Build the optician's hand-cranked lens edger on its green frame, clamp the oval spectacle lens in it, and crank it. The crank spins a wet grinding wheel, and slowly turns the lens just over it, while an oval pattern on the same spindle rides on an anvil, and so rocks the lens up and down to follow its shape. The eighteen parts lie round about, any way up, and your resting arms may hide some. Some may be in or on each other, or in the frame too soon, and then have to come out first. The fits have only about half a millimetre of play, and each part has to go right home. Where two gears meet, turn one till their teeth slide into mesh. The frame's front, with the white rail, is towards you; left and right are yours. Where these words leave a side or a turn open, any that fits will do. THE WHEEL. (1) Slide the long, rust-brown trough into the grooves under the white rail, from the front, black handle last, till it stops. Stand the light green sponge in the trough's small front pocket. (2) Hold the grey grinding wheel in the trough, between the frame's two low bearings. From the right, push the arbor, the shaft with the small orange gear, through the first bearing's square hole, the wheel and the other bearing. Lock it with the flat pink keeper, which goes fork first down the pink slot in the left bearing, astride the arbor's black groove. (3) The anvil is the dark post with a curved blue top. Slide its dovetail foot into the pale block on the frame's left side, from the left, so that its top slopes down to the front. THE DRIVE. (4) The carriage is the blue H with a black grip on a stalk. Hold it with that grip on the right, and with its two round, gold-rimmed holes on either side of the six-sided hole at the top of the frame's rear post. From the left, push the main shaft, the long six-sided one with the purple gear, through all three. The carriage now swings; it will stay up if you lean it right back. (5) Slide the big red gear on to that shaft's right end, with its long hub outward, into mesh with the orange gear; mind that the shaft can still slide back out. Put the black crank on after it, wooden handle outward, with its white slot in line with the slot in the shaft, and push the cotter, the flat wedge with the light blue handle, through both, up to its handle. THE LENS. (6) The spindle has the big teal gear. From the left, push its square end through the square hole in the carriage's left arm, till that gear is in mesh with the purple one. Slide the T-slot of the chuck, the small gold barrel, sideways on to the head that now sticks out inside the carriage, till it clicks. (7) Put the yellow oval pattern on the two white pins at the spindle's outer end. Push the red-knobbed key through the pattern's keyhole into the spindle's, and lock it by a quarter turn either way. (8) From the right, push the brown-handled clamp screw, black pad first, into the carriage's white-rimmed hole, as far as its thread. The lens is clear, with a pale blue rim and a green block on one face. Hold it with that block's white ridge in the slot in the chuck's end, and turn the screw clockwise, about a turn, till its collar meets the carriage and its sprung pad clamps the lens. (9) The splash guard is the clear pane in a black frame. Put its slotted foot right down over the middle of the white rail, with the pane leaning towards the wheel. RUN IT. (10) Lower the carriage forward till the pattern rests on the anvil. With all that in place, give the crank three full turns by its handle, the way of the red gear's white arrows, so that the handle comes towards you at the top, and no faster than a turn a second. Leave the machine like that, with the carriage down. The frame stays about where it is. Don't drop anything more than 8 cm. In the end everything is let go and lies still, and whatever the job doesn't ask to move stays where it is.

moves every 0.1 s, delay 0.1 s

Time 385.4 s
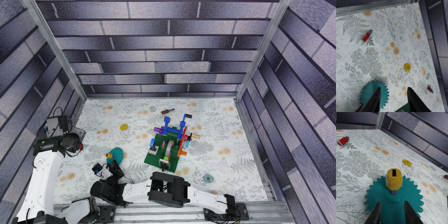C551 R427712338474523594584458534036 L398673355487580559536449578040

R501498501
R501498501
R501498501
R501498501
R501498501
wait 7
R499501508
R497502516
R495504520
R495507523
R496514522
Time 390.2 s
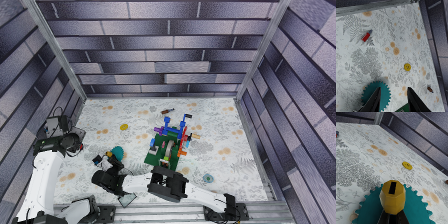C551 R425712349475525593582453534011 L398673355487580559536449578040

R497474500502501507490
R498486500501501505490
R499497500
R501503500
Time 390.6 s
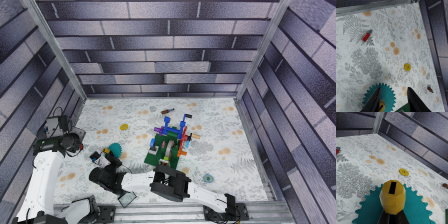C551 R424704349474523594584458534011 L398673355487580559536449578040

R501504501
R501504501
R501504500
R501505500
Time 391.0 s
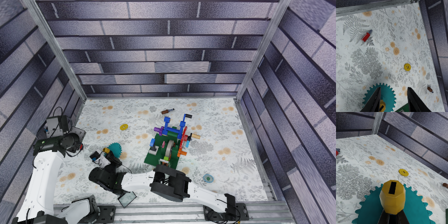C551 R424703349474522594585459533011 L398673355487580559536449578040

R500505500
R501506500
R500506500
R500506500
R500506500
R500505500
R500505500
R500505500
R500505499
R507490504499500515490 L511495507504514506520
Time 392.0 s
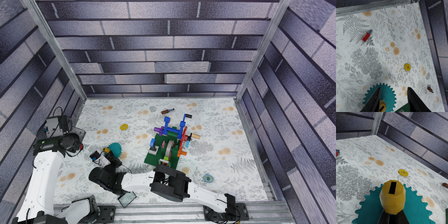C551 R424703350474522594585459533011 L398673355487580559536449578040

R514475509498500532490 L522490513509528512520
R532462515497500545490 L533485517514541520511
R544438523496501555490 L543485518517549525500
R550417527497502562490 L547485518519552529500
